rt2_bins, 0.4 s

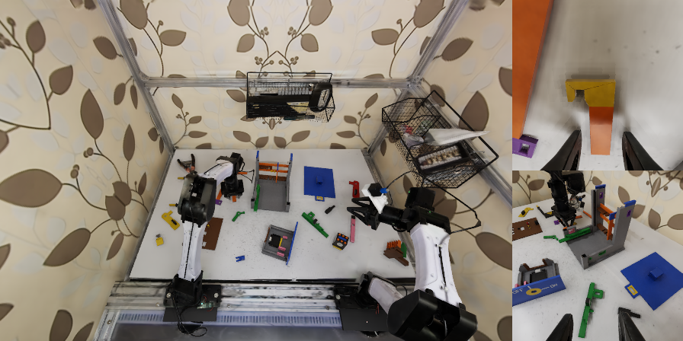R 245 -259 241, 57 70 -43, 78 -63 -1, 37. L 419 188 14, 0 -1 -100, 17 -99 1, 38. Camera -127 70 889, 63 1 -78, 1 -100 -1

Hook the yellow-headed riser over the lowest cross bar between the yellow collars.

0 128 128 128 128 128 128 152 129 127 133 128 128 128 160
